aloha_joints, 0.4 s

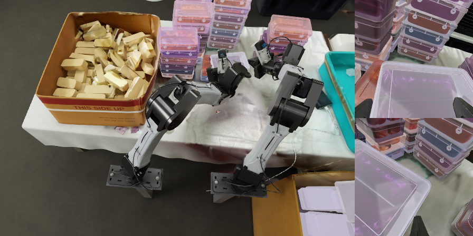R joints -20 118 82 -10 -50 -49, 517 -251 120, 68 57 -47, 70 -70 15, 0. L joints -46 125 81 20 -44 -34, 477 -128 129, 96 0 -29, 9 -96 27, 92. Camera -164 32 839, 46 2 -89, 7 -100 1
[-0.801, 2.175, 1.411, 0.347, -0.763, -0.586, 1.00, -0.348, 2.068, 1.432, -0.183, -0.876, -0.854, 0.00]

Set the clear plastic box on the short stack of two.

[-0.782, 2.158, 1.388, 0.339, -0.746, -0.572, 1.00, -0.347, 2.087, 1.432, -0.209, -0.884, -0.858, 0.00]
